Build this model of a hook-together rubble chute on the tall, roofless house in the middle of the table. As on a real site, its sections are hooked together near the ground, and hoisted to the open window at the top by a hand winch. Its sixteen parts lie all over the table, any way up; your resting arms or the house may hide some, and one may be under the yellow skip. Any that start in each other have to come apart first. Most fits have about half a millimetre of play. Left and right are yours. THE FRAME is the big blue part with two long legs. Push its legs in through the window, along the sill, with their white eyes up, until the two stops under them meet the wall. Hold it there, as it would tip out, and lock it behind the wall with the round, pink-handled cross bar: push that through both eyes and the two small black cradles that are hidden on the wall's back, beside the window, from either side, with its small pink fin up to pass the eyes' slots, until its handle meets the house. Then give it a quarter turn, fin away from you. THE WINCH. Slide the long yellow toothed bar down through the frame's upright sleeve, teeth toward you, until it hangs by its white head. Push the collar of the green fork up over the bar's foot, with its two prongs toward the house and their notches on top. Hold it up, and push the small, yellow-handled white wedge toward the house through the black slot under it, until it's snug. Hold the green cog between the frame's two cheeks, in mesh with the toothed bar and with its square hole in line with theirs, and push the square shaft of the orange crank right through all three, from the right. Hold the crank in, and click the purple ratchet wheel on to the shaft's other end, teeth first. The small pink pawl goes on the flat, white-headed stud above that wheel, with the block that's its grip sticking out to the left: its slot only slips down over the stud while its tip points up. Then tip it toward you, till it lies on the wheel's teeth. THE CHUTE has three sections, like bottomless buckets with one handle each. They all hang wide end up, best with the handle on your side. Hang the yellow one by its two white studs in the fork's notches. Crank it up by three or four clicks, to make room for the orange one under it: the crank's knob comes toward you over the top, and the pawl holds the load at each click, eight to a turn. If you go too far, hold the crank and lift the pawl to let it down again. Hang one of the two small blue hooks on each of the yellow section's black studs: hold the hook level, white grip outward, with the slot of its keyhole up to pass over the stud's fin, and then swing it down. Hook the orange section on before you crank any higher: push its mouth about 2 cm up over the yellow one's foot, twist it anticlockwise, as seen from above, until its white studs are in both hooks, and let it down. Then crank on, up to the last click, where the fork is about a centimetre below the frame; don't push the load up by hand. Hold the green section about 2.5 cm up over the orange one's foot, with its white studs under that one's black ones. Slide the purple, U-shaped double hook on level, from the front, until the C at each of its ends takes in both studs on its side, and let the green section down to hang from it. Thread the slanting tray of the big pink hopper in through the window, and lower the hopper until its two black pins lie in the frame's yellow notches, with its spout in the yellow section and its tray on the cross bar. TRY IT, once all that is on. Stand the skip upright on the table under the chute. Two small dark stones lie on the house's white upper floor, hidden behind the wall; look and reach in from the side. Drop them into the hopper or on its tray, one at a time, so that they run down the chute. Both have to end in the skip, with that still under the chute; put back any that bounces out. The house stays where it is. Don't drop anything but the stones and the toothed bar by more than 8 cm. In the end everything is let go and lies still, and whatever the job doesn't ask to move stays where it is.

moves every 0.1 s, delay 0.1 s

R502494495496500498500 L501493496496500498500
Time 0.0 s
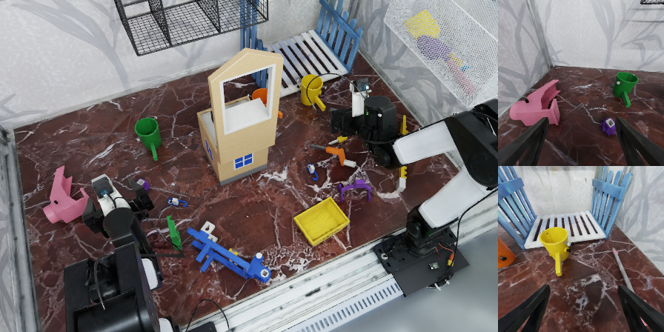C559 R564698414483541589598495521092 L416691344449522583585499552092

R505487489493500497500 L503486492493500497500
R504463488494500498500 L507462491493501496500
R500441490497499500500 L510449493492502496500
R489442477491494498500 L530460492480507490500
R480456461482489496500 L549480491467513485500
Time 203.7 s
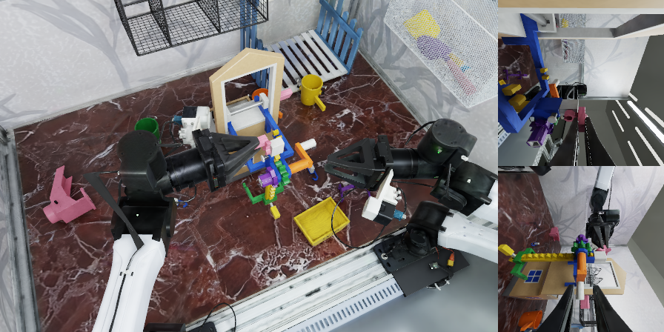C559 R532646334400499498501400498027 L499629335592500540500400501009

L499503500
L499502499
L499501499
hold
hold
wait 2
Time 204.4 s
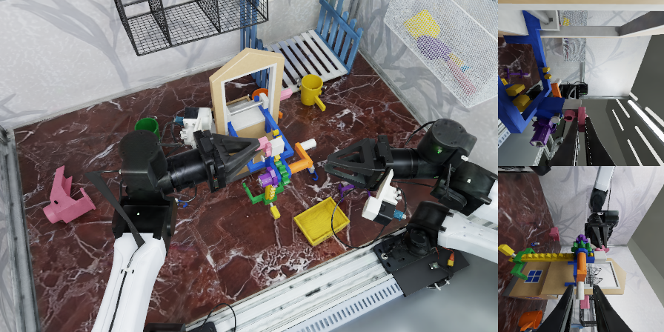C559 R532646334400499498501400498027 L499630335592501538500400501009

hold
hold
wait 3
L499501500501499500491
L499501501501498501491
L500501500
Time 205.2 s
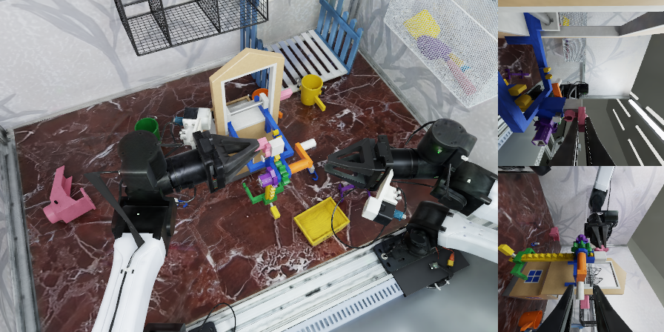C559 R532646334400499498501400498027 L499631335592501538501400500009

L501500499502499500491
L501500498
L502501498
L502499498
L501498498
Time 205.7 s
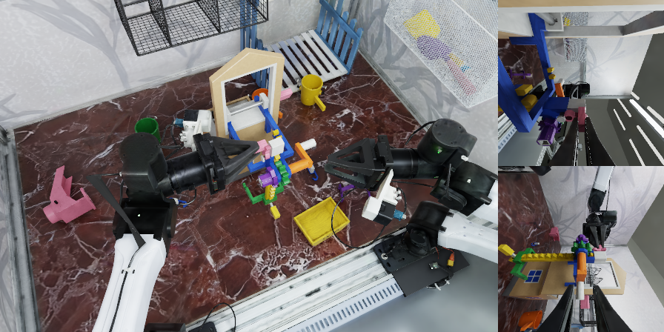C559 R532646334400499498501400498027 L499632335592501538501400500009

L501499498
L501500498
L501502498
L501504499500500500491
L501502499
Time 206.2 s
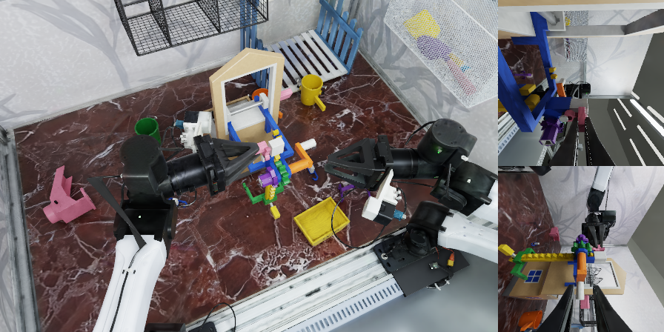C559 R532646334400499498501400498027 L499633335592501538501400500009

hold
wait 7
L500499500501499499491
L499500501501498498491
L499503501
L499506501
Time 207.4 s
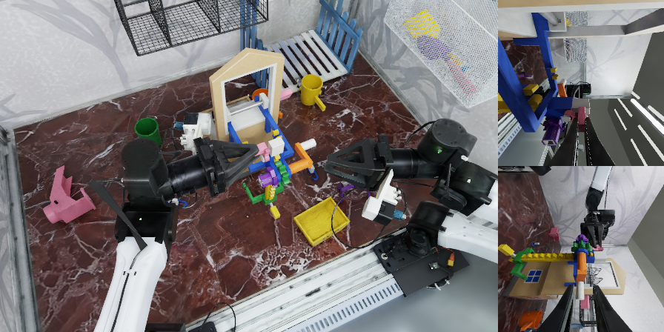C559 R532646334400499498501400498027 L499634334592500539501400498009

L500506501497499499491
L500505501496500499491
L500503502496500499491
L500502502497500499491
L500502501497500499491
L500502501497500499491
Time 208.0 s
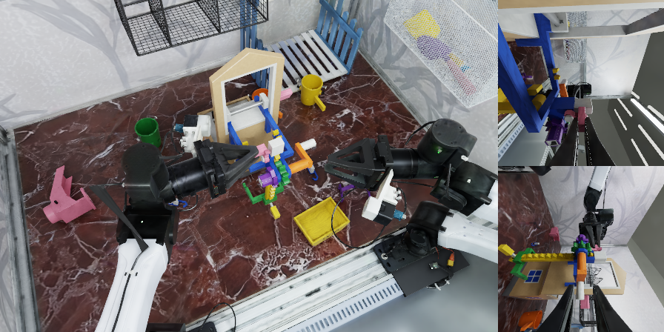C559 R532646334400499498501400498027 L499635334592499539500400497009

L500502501497500499491
L500502501
L500502501
L500502501
L500502501
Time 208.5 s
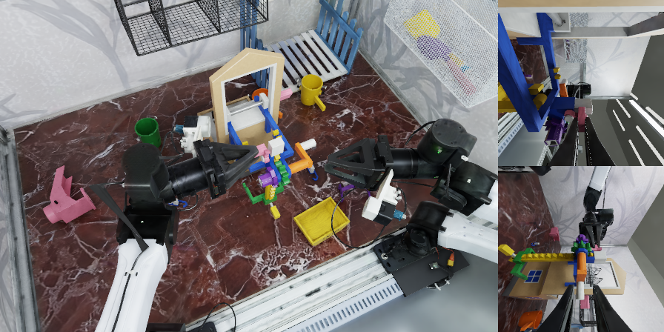C559 R532646334400499498501400498027 L499635335592499540499400499009

hold
hold
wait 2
L501502499512499507491
L501503498525499513491
L501503497533498517491
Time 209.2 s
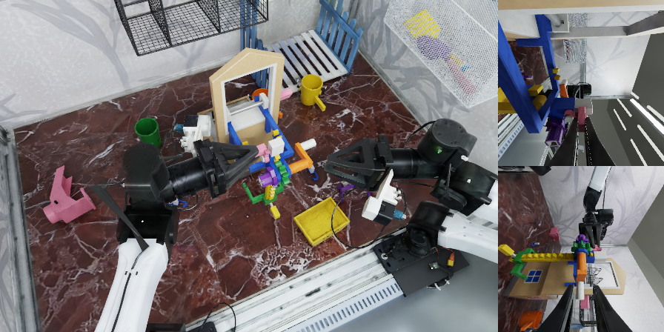C559 R532646334400499498501400498027 L499635334592499539501400494009

L502503496535498518491
L502503496536498518491
L502504496536498518491
L502504496536498518491
L502504495537497518491
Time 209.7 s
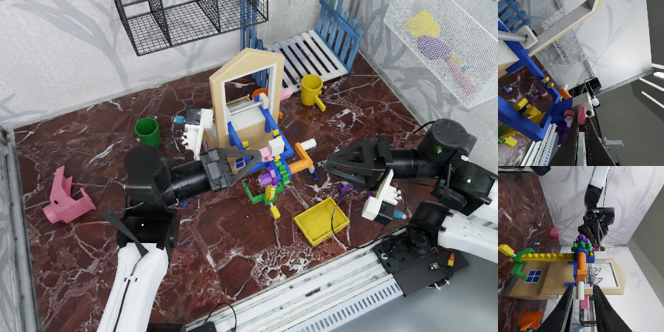C559 R532646334400499498501400498027 L500635332592500539518412457009

L502505496537497518491
L502505496537498518491
L501505497537498518491
L501506496537498518491
L502506496534498516491
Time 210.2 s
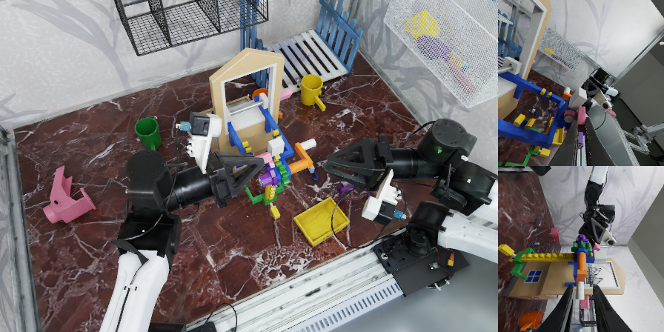C559 R532646334400499498501400498027 L501635330592501540534447422009

L502505495530498515491
L501503497521499510491
L501502498513499507491
L501501499507499504491
L500501499504499502491
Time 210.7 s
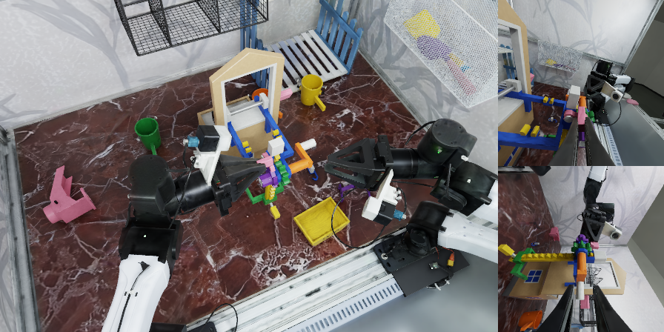C559 R532646334400499498501400498027 L502637329591502541540476411009

L499501500501499501491
L498500501499499499491
L499500502499499499514
L499500501499499499511
L499500501499500500509
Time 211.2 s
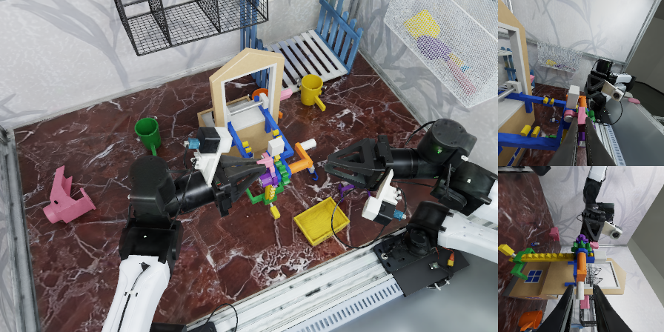C559 R532646334400499498501400498027 L502637329591502541540478411015

L499498501
L499498501
L500497500
L500497500
L500497500
L500497500
L500497500
L500497501
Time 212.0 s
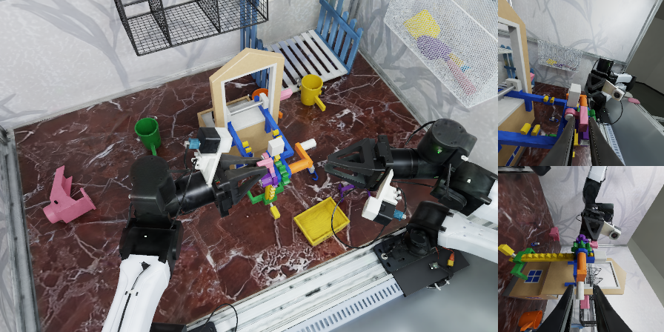C559 R532646334400499498501400498027 L502638329591502541540477411020

L500497501
hold
hold
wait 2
R500487502496499500505 L489501490499502500500
R500473504492498500505 L478502481498505500500
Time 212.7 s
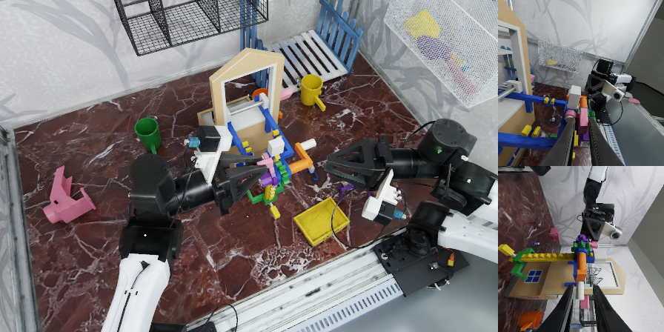C559 R532645334400499498501400499028 L501637329591502541540477411020

R495461526484504500500 L468501480499502500500
R490456546479509501500 L468501482500500500500
R487477561472514500500 L482505486
R486496566468517500500 L494510490498503500500
R493513561467519503500 L501512492497505499500
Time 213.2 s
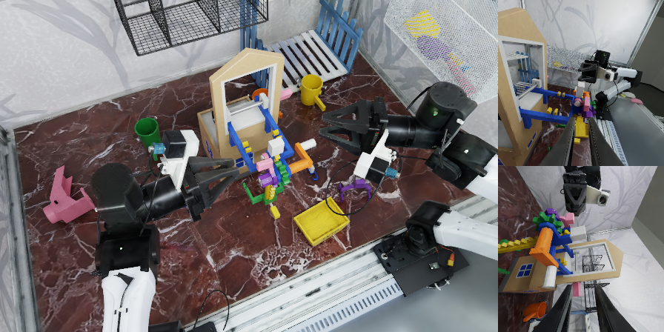C559 R528635350401502511501402520032 L490634326590501545544480412020

R499519558468522506500 L502511494497504499500
R505524556469524509500 L501509496498502500500
R508530554469525509500 L500508497
R511536554469526510500 L500507498
R513536554469527510500 L500505498
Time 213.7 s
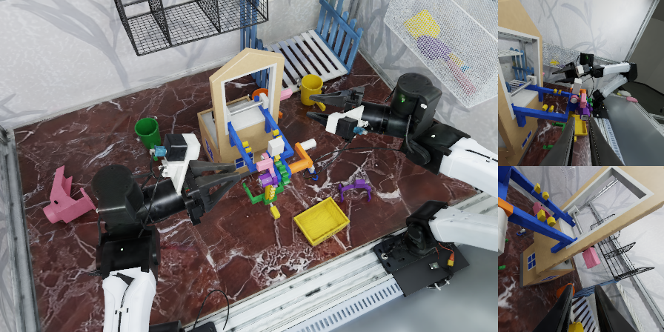C559 R527649372407511535512419558032 L490636324591502542541477412020

R516537552470527511500 L500502499
R518537551471528512500
R521539548473529513500
R523540545473529514500
R526540543475530515500
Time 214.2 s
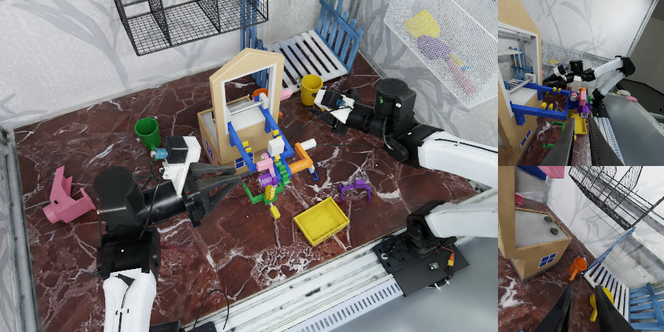C559 R533668391422525558540448576032 L490637324591502541541478411020

R529540542476531515500
R531541538477532515500
R533542536478532516500
R533542532479532515500
R534543530480531514500
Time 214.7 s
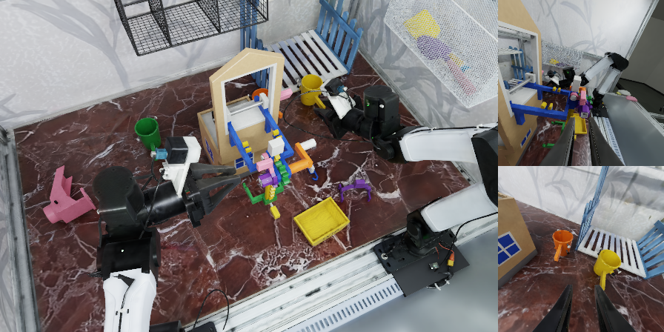C559 R542686404442538572569477568032 L490637324591502541541477411020

R528537523484525511500
R522530518488519508500
R512513513495512506500
R505500511500507505500
R501491510503504504500
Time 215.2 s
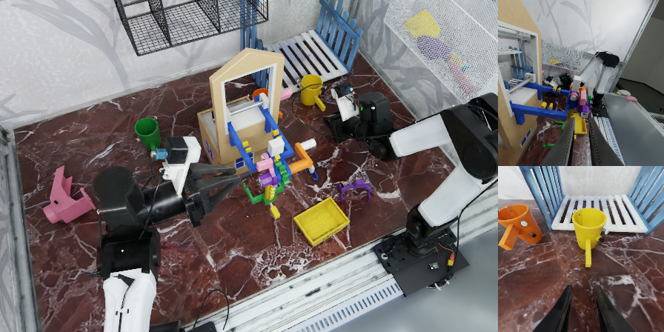C559 R553705410461553575588498547032 L490637324591502541541477411020

R500491509503503503500
R500492508503502502500
R500492508503502502500
R500493507503501501500
R500496505
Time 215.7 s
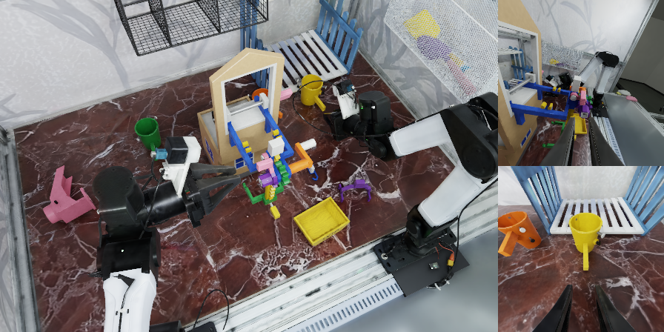C559 R553703412461551577589500545032 L490637324591502541541477411020

R500499502
hold
hold
hold
R499500503501501500500
R499500507
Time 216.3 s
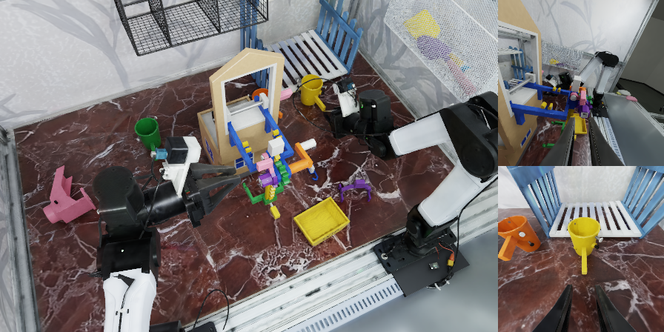C559 R553702413461550578589500545032 L490637324591502541541477411020

R496503512
R492504514
R491507516
R491508515
R492508513
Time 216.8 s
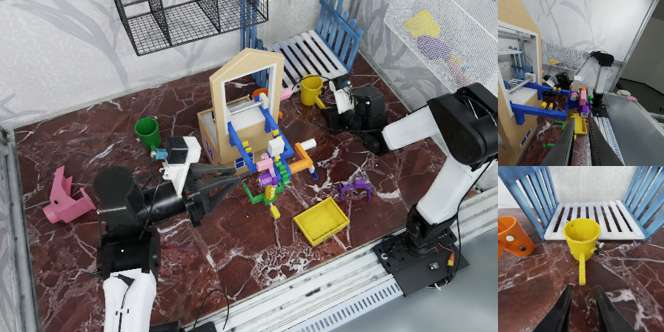C559 R551705418463550578590499544032 L490637324591502541541477411020

R493506511
R495504506
R497502502500499501500
R498500500
R498500499
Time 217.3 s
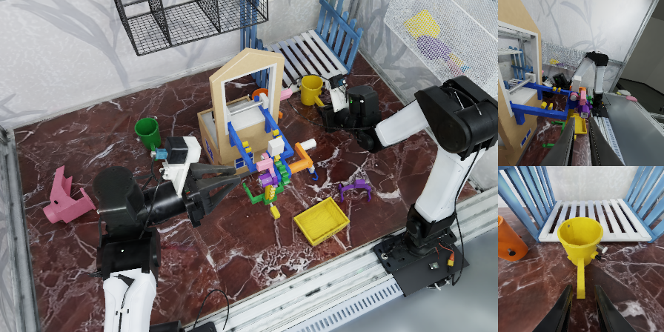C559 R550708421463550578590499543032 L490637324591502541541477411020

R497500499499499500495
R497500498499499500495
R498500498499499500491
R499501497499499500493
R499502497499499500475
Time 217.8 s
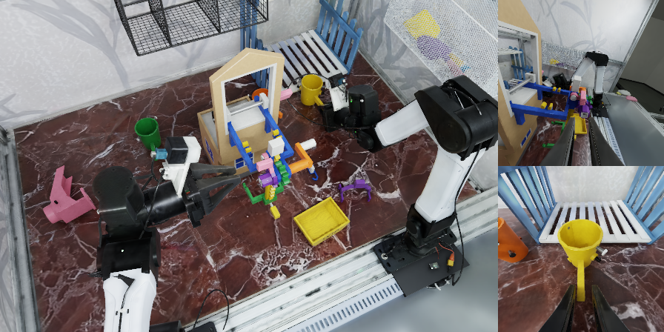C559 R550707422463549579590499543023 L490637324591502541541477411020

R500501498499500500479
R500502497499500500492
R500502498499500500492
R500502498499500500492
R501497496497500499492
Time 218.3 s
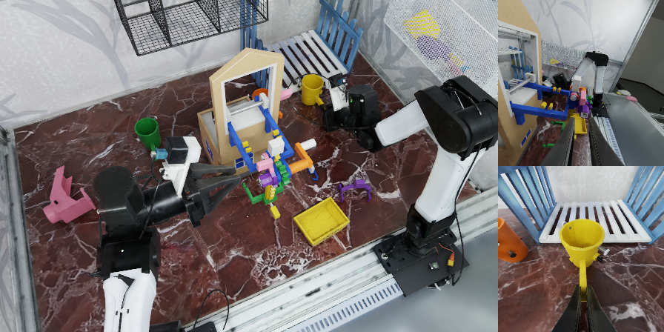C559 R550707422463549579590499543009 L490637324591502541541477411020

R502493494496500498492
R501482496498499499492
R499471500501499500492
R497473504503499501492
R497478506504499502492
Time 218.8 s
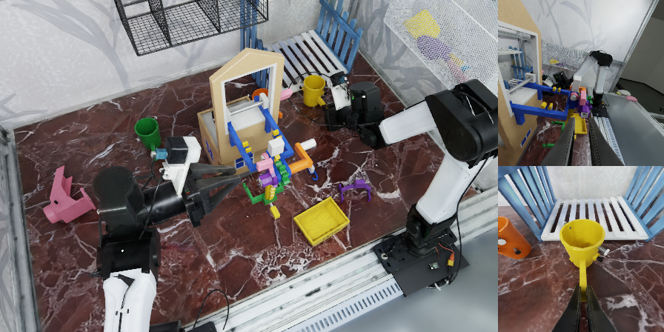C559 R551704420464553577590499543009 L490637324591502541541477411020

R497486505503499501492
R498490503
R497489504503499501492
R497487505504499502492
R497487505504500502492
